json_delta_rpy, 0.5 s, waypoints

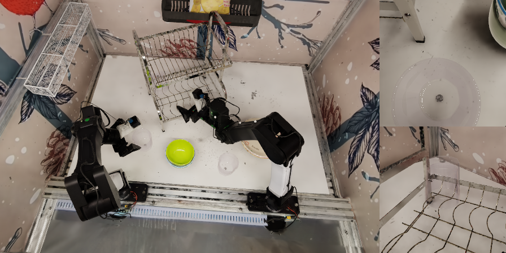R 375 71 138, 63 76 -17, 77 -64 -1, 90. L 193 275 114, 33 -54 -77, -86 -50 -2, 89. Camera -176 32 951, 47 2 -88, 7 -100 1

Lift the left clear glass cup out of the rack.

{"right": {"position": {"x": 0.3, "y": -0.3, "z": 0.0}}, "left": {"position": {"x": -7.8, "y": -0.2, "z": 12.8}, "rotation": {"roll": -0.9, "pitch": 1.1, "yaw": -0.6}, "grip": 1.00}}
